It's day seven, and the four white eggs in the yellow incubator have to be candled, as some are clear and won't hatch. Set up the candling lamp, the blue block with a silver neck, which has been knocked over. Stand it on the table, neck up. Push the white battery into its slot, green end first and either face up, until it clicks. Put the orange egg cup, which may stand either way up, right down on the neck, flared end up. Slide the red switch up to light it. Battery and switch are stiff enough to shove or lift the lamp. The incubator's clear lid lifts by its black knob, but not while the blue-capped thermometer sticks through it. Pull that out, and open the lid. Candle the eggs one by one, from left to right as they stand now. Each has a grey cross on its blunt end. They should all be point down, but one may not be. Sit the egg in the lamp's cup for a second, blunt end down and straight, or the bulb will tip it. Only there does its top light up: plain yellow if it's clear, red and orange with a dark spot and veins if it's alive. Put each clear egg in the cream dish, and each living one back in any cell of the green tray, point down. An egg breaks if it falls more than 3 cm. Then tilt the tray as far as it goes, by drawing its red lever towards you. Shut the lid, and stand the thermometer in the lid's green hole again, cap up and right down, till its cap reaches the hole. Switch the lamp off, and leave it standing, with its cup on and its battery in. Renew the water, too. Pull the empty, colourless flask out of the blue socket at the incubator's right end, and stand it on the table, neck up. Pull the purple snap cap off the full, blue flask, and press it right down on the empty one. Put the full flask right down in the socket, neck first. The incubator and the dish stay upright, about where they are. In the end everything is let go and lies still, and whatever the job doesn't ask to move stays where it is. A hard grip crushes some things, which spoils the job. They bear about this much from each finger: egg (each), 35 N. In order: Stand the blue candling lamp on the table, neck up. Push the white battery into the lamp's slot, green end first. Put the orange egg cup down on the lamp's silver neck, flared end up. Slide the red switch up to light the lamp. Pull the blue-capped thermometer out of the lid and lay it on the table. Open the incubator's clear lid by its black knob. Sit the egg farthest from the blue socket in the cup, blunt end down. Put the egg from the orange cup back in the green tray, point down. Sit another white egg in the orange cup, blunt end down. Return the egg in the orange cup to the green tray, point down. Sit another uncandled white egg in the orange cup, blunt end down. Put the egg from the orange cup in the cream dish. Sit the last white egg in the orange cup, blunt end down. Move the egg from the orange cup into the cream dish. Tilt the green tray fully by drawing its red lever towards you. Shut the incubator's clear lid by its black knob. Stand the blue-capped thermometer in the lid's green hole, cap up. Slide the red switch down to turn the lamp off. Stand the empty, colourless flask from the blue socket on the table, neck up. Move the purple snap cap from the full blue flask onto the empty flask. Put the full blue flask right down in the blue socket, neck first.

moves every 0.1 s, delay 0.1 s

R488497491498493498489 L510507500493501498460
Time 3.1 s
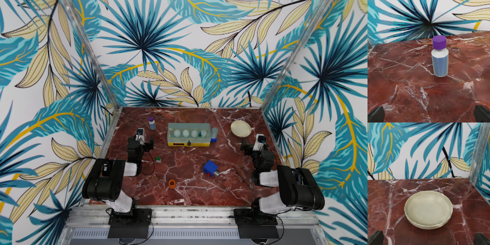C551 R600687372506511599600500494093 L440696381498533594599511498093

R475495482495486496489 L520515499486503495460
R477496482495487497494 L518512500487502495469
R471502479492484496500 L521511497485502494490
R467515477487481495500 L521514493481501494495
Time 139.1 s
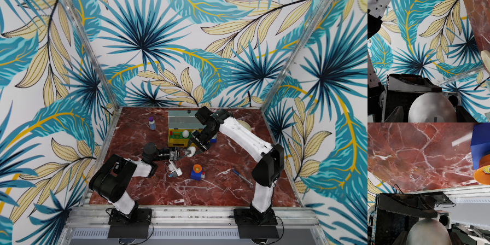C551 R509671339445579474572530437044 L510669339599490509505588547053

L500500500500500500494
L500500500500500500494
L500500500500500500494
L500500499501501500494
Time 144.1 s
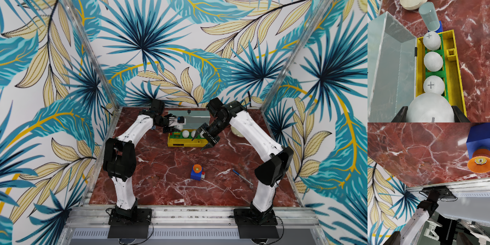C551 R517659343440577478569535436058 L496680386568570520501527404044

L487517506469487508500
L488526502472489507500
L489535498475490506500
L491540492481493504500
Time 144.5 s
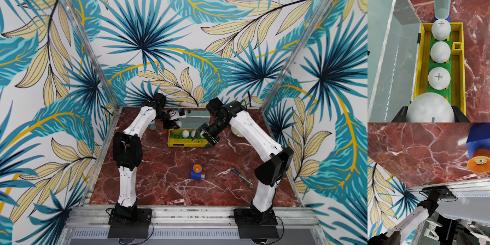C551 R517659343440577478569535436058 L494684392562578512510507401044

L494539492487496502500
L496534494492497500500
L497532496495498499500
L498525499496499499500
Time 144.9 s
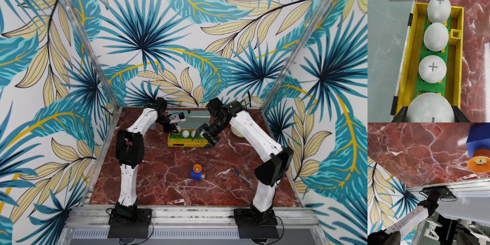C551 R517659343440577478569535436058 L493694389559580506513498401044

L498521500497499499500
L498518500
L498519498497499499500
L498517497496499499500
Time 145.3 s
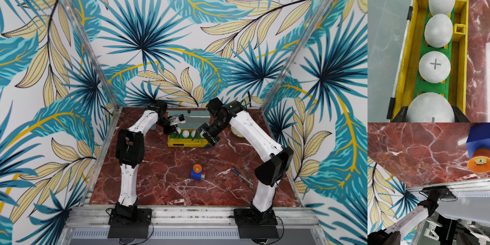C551 R517659343440577478569535436058 L493697390559580507513499401044

L498517497496499499500
L498517498496499499500
L498520496495499499500
L498521496495499499500
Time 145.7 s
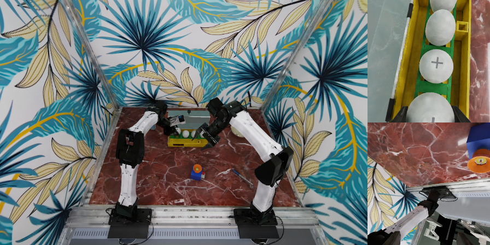C551 R517659343440577478569536437058 L493699391559580508513500401044

L497518496495499499500
L497514496495499499500
L497512496495499499500
L498511495495499499500
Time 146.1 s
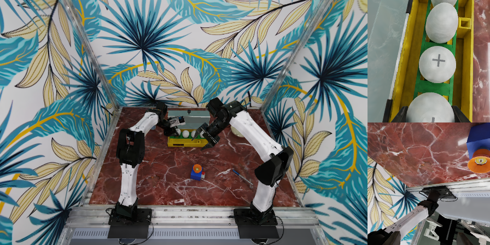C551 R517659343440577478569536437058 L493701391559580508514500401044

L498511495495499499500
L498511495495500499500
L498510495495500499500
L499507495496500499500
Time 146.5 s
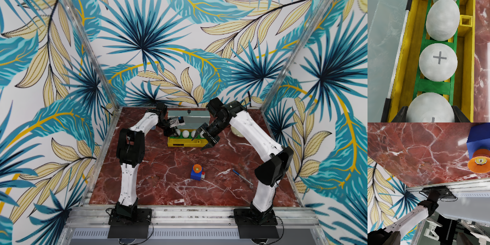C551 R517659343440577478569536437058 L492703391559580507514498401044

L501502496
L502499497
L501498498
L501498498
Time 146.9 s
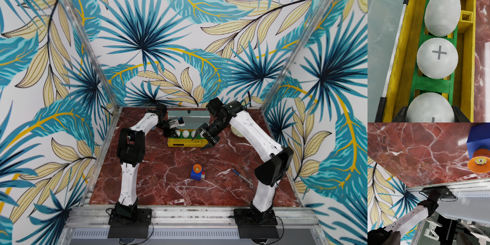C551 R517659343440577478569536437058 L492704390559580506514496401044

L501498498
hold
hold
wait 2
L501499500501500500515
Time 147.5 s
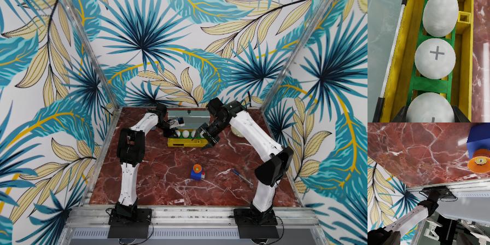C551 R517659343440577478569536437058 L492704390560580505514495401044

L501499500501500500515
L500499500500500500510
hold
hold
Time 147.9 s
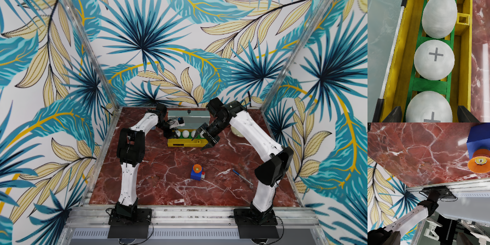C551 R517659343440577478569536437058 L492704389560580505514495401058

hold
L492491500
L485481499
L490468499503502503500
L498455500507505505500
L512463500508509505500
L517476498507510505500
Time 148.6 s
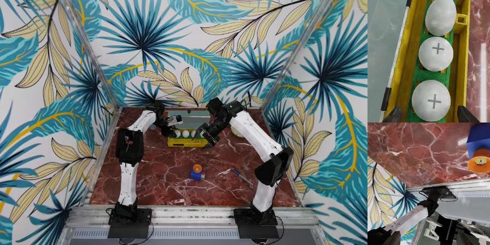C551 R517659343440577478569536437058 L490697391559580505514496401058

L519491495505510505500
L516502496503508505500
L511507499502506504500
L508510502501505504500
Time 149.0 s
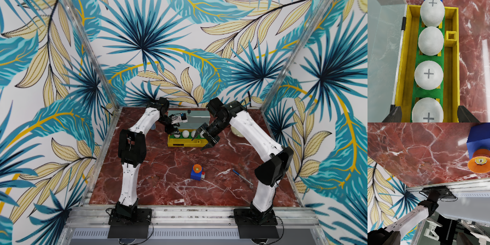C551 R517659343440577478569536437058 L496693389559581503506500400058

L507511502501505504500
L508510502502505504500
L509508501502505504500
L509507501502505503500
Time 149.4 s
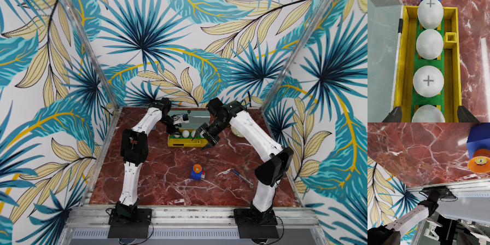C551 R517659343440577478569536437058 L498694389558581501503499400058

L506507502502504503500
L503507501502503503500
L501506501502502503500
L501506502502502503500
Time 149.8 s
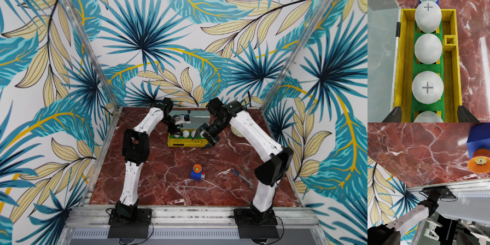C551 R517659343440577478569536437058 L500695389558581501502499400058

L501506501502502503500
L501506501501502503500
L501505501501502503500
L500504502
L499502501
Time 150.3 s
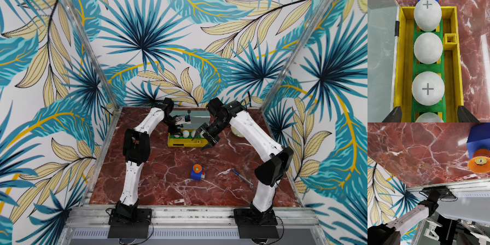C551 R517659343440577478569536437058 L500696390556583500500500400058

hold
hold
hold
hold
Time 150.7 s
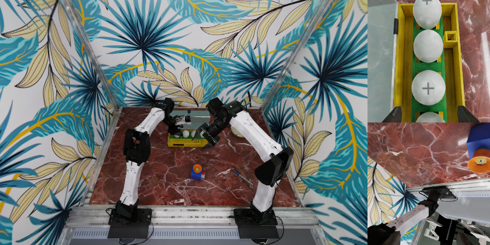C551 R517659343440577478569536437058 L500696390556583500500501400058

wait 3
L505505500
L509511500
L512515500
L512518499
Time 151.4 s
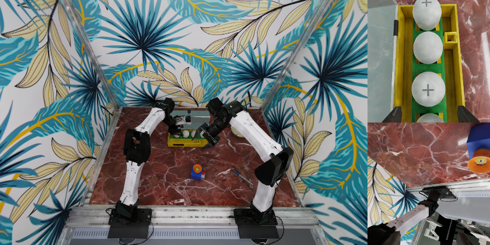C551 R517659343440577478569536437058 L501697390556583501498502400058

L510519499
L506516500
L505514501
L505513501
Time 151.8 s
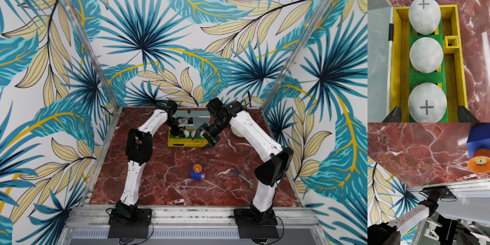C551 R517659343440577478569536437058 L504700390556583500498502400058

L506514499
L506516498
L506516498
L504513499
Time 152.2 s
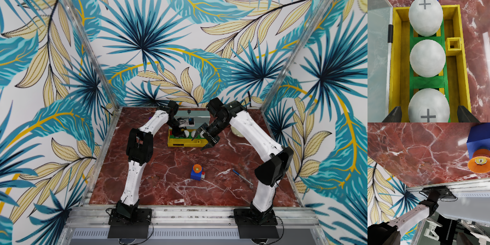C551 R517659343440577478569536437058 L506702389556583500498502400058

L502510500
L500508499
L500508499
L500508499
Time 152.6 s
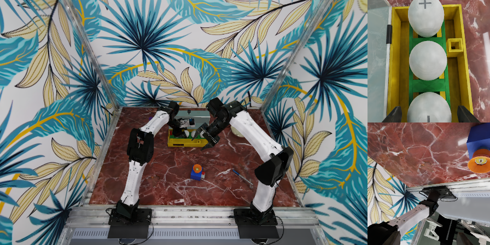C551 R517659343440577478569536437058 L506703390556583500498502400058

L500508499
L500507498
L500505499
L500502500
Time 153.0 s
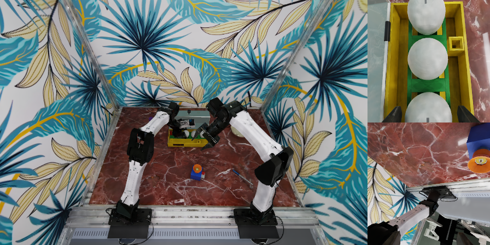C551 R517659343440577478569536437058 L506705389556583500499500400058

L501500500
hold
hold
hold
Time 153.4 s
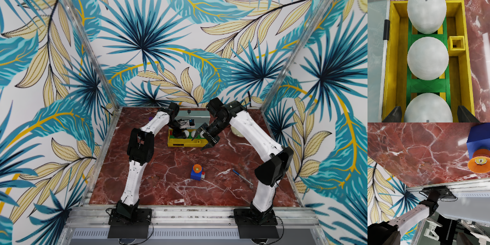C551 R517659343440577478569536437058 L506705389556583500500500400058

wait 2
L499499500500500500495
L499499500500500500495
L500499500500500500494
L500499500500500500494
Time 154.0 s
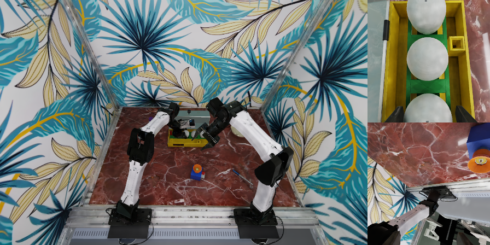C551 R517659343440577478569536437058 L506705389556583500500500400053

L500499500500500500494
L500499500500500500494
L500499500500500500494
L499499500500500500494
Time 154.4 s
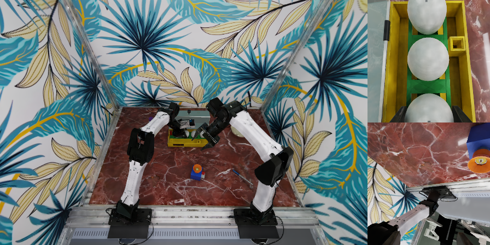C551 R517659343440577478569536437058 L506705390556583500500501400044

L499499499500500500494
L500499500500500500495
L500499500500500500495
L500499500500500500507
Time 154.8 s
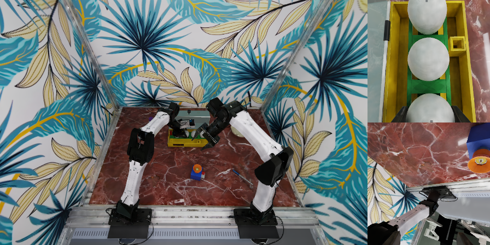C551 R517659343440577478569536437058 L506705390556583500500501400044

hold
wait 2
L500487500
L500476500
L500464500
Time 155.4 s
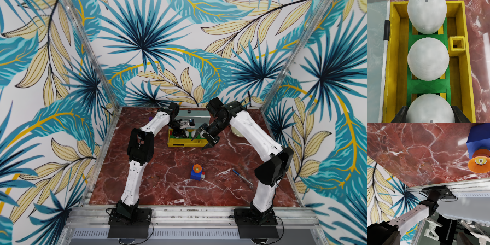C551 R517659343440577478569536437058 L506704389555584500500500400044

L500457500
L497458495505501497500
L492463489508502496500
L489473480514504493500
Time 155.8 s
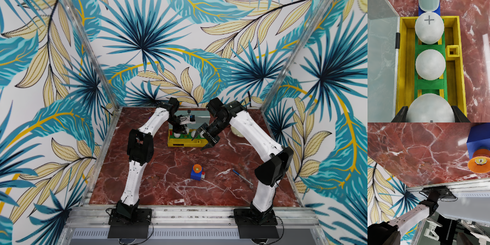C551 R517659343440577478569536437058 L505696388555584499500499400044

L491472480523507489500
L493473484530508486500
L497472493534509483500
L500474497535510482500
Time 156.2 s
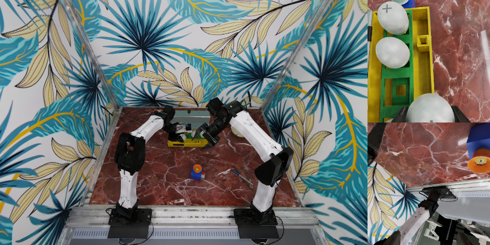C551 R517659343440577478569536437058 L500697375559581506495512401044

L502474497536511481500
L503473495536512481500
L504470493536512481500
L506467493537512481500
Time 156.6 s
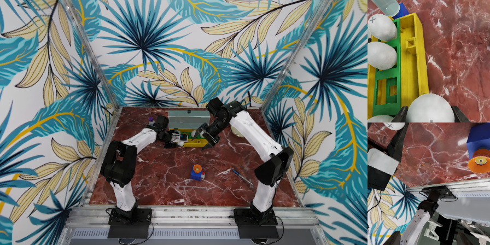C551 R517659343440577478569536437058 L498699368569571518490534406044

L507467492537513482500
L508466490536513482500
L508465489536513482500
L510465487536514482500
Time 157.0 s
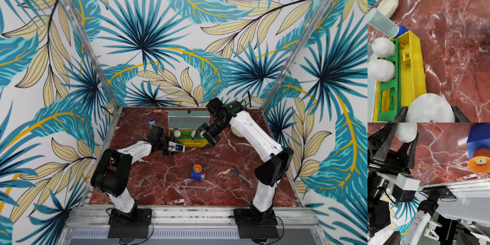C551 R517659343440577478569536437058 L498698361578557525487555418044

L512463485536515483500
L513462484536515483500
L514461482537515484500
L515460480537515484500
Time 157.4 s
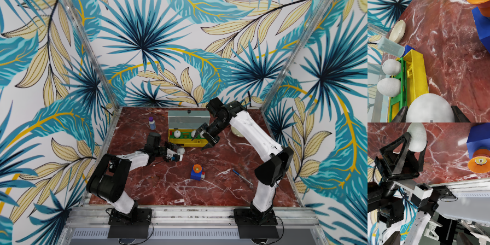C551 R517659343440577478569536437058 L499697354587541528486574434044

L517460479537515484500
L519458478537516485500
L520459477536515485500
L521461476536515486500
